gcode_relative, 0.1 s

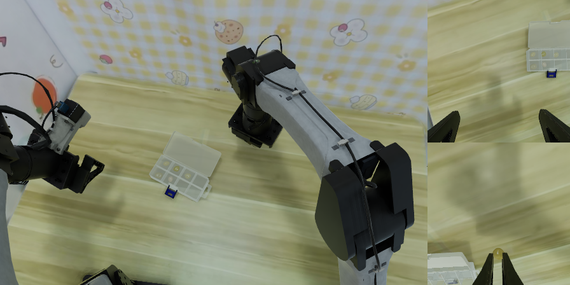R 353 -20 87, -3 -2 -100, -43 -90 3, 12. L 250 329 169, 43 -19 -88, -39 -92 1, 91. Camera 61 10 723, 40 9 -91, 11 -99 -5

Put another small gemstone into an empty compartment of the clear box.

T1 G91 G1 X-6.4 Y11.9 Z-0.3 A-0.1 B-0.1 C0.2 S0.0
T2 G91 G1 X0.0 Y0.0 Z0.0 A0.0 B0.0 C0.0 S91.8
